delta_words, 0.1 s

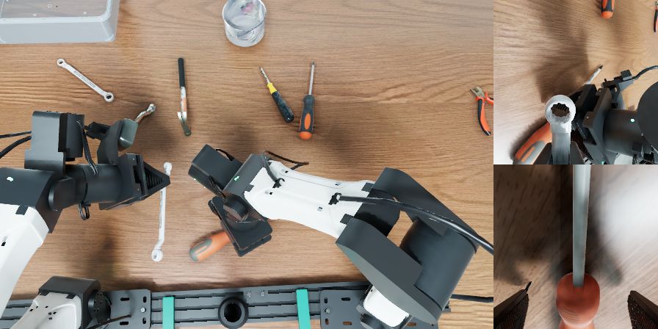R -35 819 165, -18 98 -11, 52 0 -85, 67. L -151 687 220, 68 69 25, 71 -71 3, 10. Camera 841, -1 94 34, 100 2 0

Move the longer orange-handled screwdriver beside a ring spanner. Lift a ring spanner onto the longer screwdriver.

R left 2 up 31 away 7 ccw 1 open 1 L right 0 close 10
